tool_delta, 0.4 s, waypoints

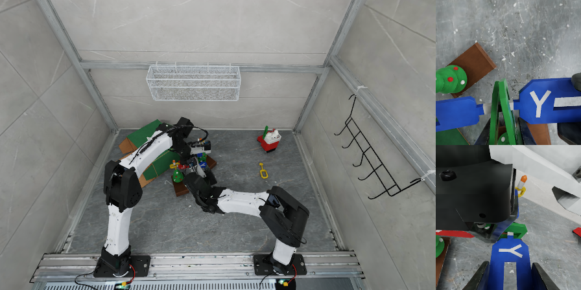R -53 721 469, -7 36 93, 91 -35 21, 43. L -89 735 518, 40 91 6, 16 0 -99, 25. Camera 876, 2 76 65, 100 -2 0

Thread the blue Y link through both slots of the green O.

R496499498482499456457 L500500500500500500488
